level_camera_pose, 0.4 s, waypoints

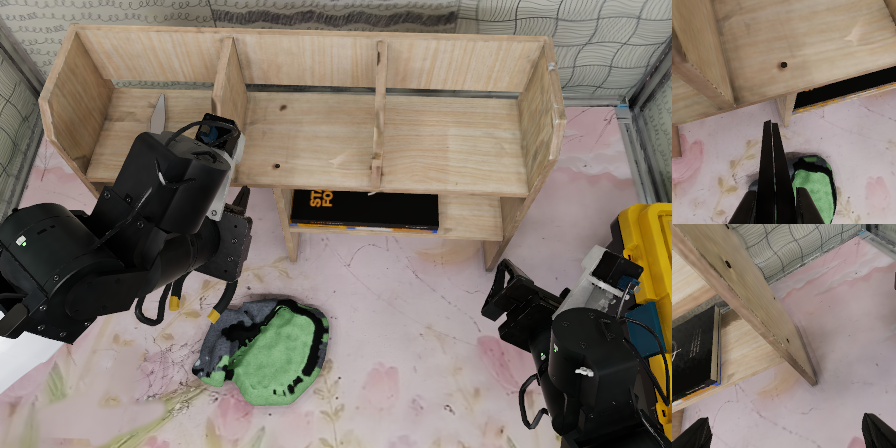R 233 618 236, 6 46 88, 87 41 -28, 91. L -127 522 276, 20 78 59, 94 1 -33, 23. Camera 819, -2 89 46, 100 2 0
R558655309506546588587541472091 L468630319520578559594501467023

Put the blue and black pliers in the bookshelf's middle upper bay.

L474627320519576563595501470000
